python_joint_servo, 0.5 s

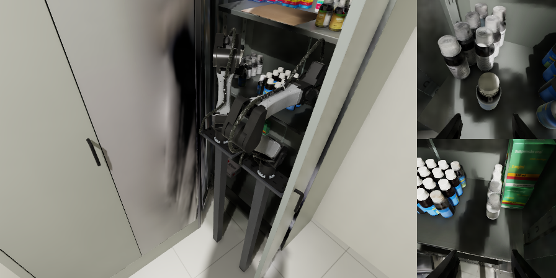R joints 0 42 40 -29 -9 -5, 277 -101 197, 84 15 -52, 17 -98 0, 56. L joints 43 86 47 7 18 11, 349 378 123, 79 32 -52, 37 -93 0, 55. Camera -564 -450 696, 48 58 -66, 77 -64 0
right.servo_j([-0.002, 0.739, 0.692, -0.505, -0.152, -0.094])
right.gripper.move(0.056)
left.servo_j([0.747, 1.503, 0.816, 0.119, 0.310, 0.192])
left.gripper.move(0.055)

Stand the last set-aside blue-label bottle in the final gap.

left.servo_j([0.686, 1.724, 0.991, 0.172, 0.257, 0.158])
left.gripper.move(0.056)
